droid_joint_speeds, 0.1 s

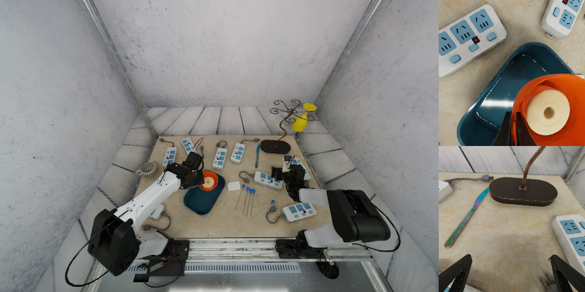R joints 0 90 26 35 4 -1, 396 -315 77, 88 -6 -48, -5 -100 5, 96. L joints -26 80 61 -51 -2 -37, 279 176 132, 33 -12 -94, 16 -97 18, 4. Camera -55 60 801, 66 0 -75, -1 -100 0

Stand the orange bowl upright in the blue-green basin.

[0.00, 0.00, 0.00, 0.00, 0.00, 0.00, 0.00, -0.03, -0.21, -0.33, 0.18, -0.02, -0.02, 1.00]
